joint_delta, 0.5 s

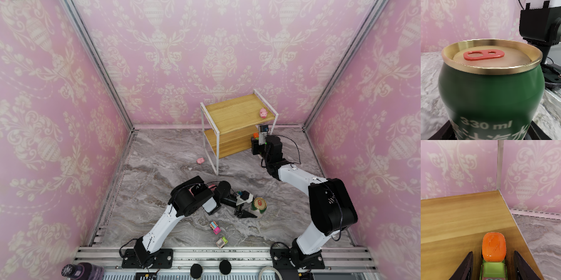R joints 16 98 57 21 6 2, 494 -187 187, 93 15 -34, 16 -99 1, 47. L joints -51 139 59 71 57 6, 191 -161 38, -33 -94 -8, -95 33 3, 65. Camera -101 42 906, 63 1 -77, 0 -100 -1

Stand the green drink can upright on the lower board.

R506388429461506502501 L501404482411498496459
